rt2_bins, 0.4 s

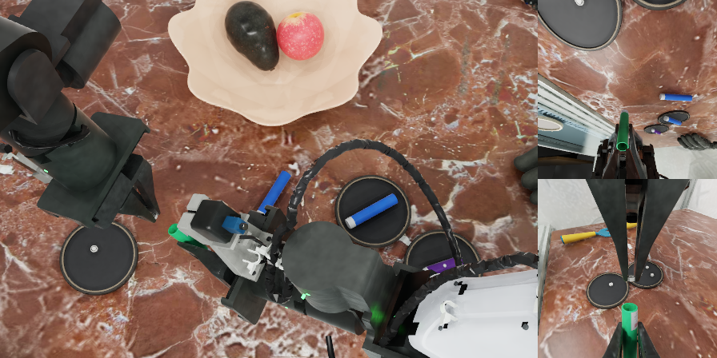R 171 86 91, 38 86 -33, 91 -41 0, 14. L 191 127 130, -21 -41 -89, 91 -41 -2, 6. Camera 4 2 718, 35 1 -94, 1 -100 -1

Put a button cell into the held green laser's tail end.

0 128 128 128 128 128 128 236 129 128 128 128 128 128 247
